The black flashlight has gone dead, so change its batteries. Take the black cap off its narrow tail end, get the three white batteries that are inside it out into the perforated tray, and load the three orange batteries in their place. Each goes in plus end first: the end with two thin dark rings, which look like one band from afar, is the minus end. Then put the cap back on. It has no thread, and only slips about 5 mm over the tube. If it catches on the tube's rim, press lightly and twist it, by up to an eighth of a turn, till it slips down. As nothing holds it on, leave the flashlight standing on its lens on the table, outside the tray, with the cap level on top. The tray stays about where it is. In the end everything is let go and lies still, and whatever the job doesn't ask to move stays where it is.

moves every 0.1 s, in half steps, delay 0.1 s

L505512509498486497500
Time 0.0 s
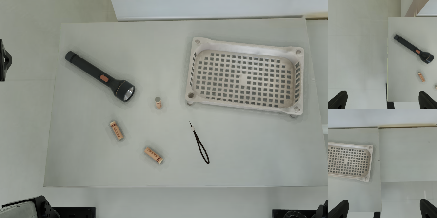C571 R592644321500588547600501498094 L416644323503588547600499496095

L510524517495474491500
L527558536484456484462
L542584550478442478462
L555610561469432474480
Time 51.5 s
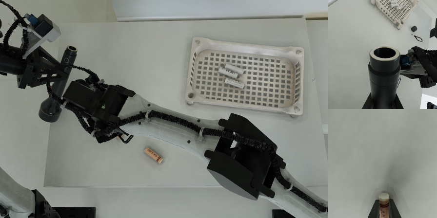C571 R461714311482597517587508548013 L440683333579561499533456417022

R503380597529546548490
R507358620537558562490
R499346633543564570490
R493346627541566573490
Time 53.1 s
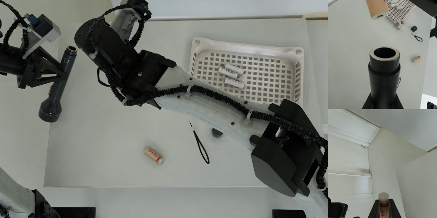C571 R455666356455543578557581488012 L440683333579561499533456417022

R474470490511506515490
R481474495510506513490
R484478495508506510490
R484482495506506510490
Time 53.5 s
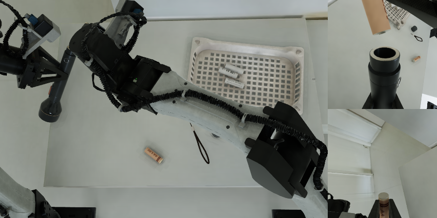C571 R452665354454541579555583489012 L440683333579561499533456417022

R485484494505506509490
R485484494505506509490
R485482494507506508490
R485484494507506508490
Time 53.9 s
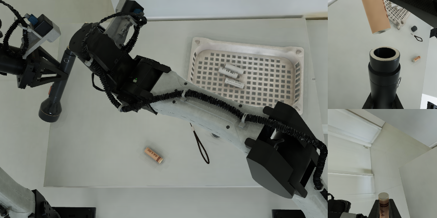C571 R452665354454541579555583489012 L440683333579561499533456417022

R485484494507504508490
R490482499504504507490
R496482505503502505490
R499484507
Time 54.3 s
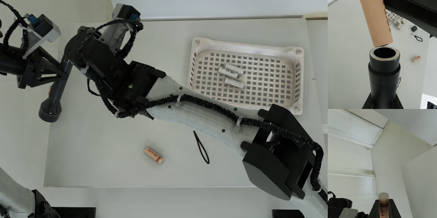C571 R451665353455539580553584489012 L440683333579561499533456417022

R500486504
R500492504
R502496503
R502496503
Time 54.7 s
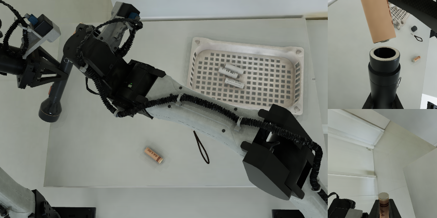C571 R450663353454537581551585490012 L440683333579561499533456417022

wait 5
R501502497
R503502496502500499490
R503504494503500496490
R505508493
R508510493
R507514492504502495490
R505516488504502495490
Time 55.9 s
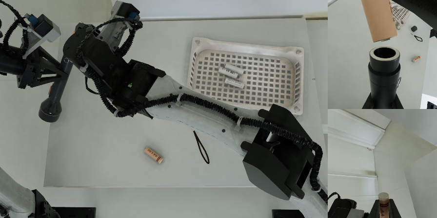C571 R450663353454537581551585490012 L440683333579561499533456417022

R502512487
R498510485
R497510483
R497512483
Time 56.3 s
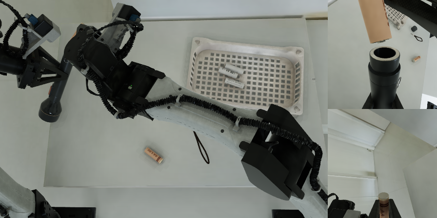C571 R450664353455536582551586490012 L440683333579561499533456417022

R500516484502498495490
R501514486502498495490
R502514487502498495490
R500510488
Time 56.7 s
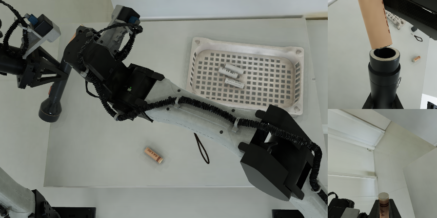C571 R450665353455536582551585490012 L440683333579561499533456417022

R500510488
R500504488
R501500490
R502498492
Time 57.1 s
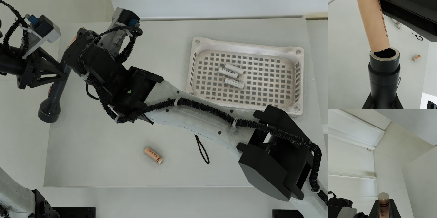C571 R450666352455536582551585491012 L440683333578562499534456417022

R501498493 L504498503
R501498493 L504496503
R501498493 L504496503
R502498495 L504496503
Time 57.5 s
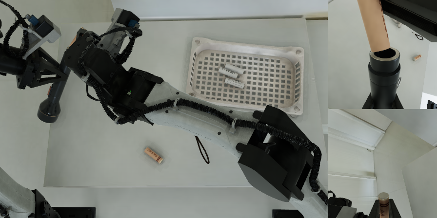C571 R450666352456535582552585492012 L440684333578563499534456417022

R502498495 L504498503
R502498495 L504498503
R500498496 L503498501
hold
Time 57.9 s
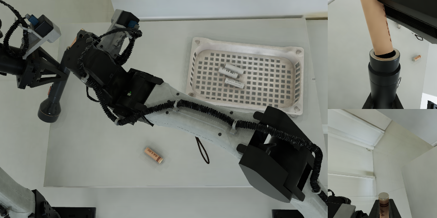C571 R450667351455536582553584492012 L440683333578562499534456417022

R503496505
R503496505
R503496505
R502496503
R502496503
R502498503
R502498503
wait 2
R501500502
R501504502
R501506502500502500490
R501506502509502495490
R499504503515502489490
R498500501524502482490
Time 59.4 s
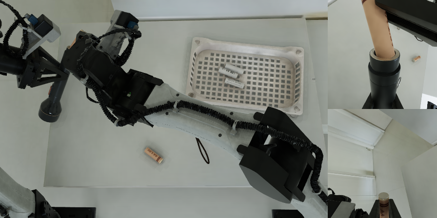C571 R450666351455536582554584493012 L440683333579562499533456416022

R498498501533504477490
R498496497538508474490
R496496493542510472490
R491498489542510472490
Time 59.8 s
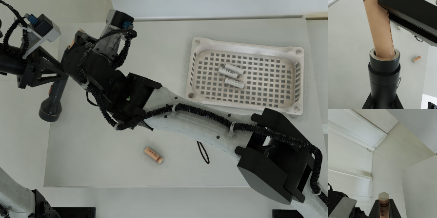C571 R449665350457531585561579503012 L440683333579561500533457416022

R488502486542508472490
R484512484535508476490 L497504499
R480522481529506479490 L496504500
R482526485521506488490 L495504503
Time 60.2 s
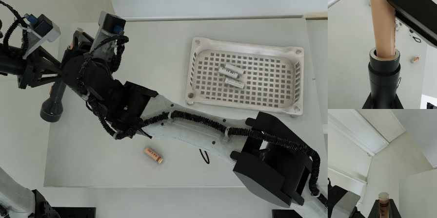C571 R449663349461522589572568515012 L441683333580560499532456416022

R483528486515506494490 L494504501
R483530486510504497490 L495504503
R483532486508504498490 L495504503
R483532486506504499490 L497504502
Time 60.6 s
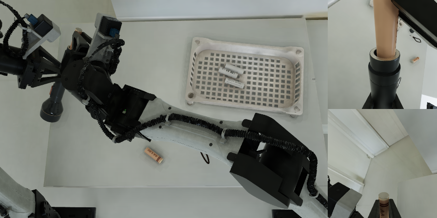C571 R449662349461520590574565517012 L441683333580560499532456416022

R484532488507504501490 L497504502
R485528490 L497502502
R489522492
R496510500
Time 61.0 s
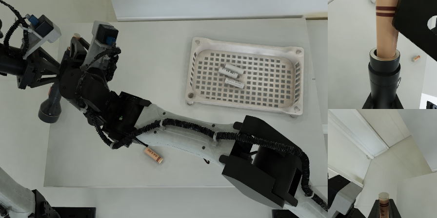C571 R447666347462518591575564518012 L440684333578562499534456417022

R503500505 L501496502
R504498507 L503496501
R503498505 L503496501
R503498505 L503496501
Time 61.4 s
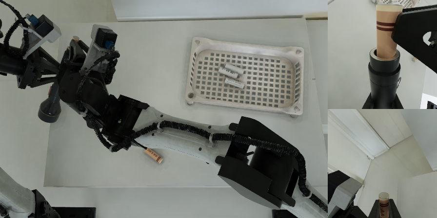C571 R446667346463517591574564519012 L440684333578562499534456417022

R503498505 L503496501
R503498505 L503496501
R503498505 L503496501
R503498505 L503496501
R503498505 L503496501
R503498505
R502498503
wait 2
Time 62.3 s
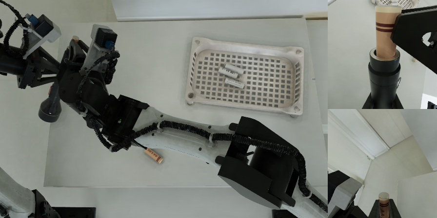C571 R446666346463517591574564519012 L440683333579562499534456417022

hold
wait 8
R500500500498500501519
R500498500498500501519
R508494493499500498515
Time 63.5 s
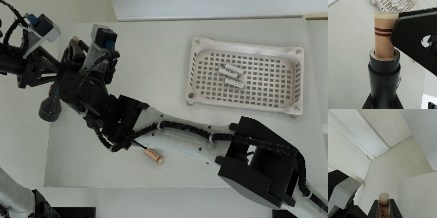C571 R446666346463517591574564519029 L440683333579562500534457416022

R515488489
R531484469496494489500
R546476451494488481500
R559474417491476464518 L503500501502500499490
